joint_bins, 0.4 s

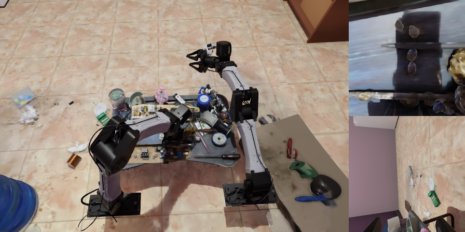R joints 5 162 146 -11 -56 62, 665 -101 113, 45 86 -25, -5 -26 -96, 60. L joints -44 111 70 -43 -4 -33, 264 22 14, 13 -3 -99, -22 -97 0, 26. Camera -121 26 888, 50 -2 -86, -8 -100 -2

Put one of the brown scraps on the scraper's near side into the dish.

128 128 128 128 128 128 162 129 131 134 125 128 129 71
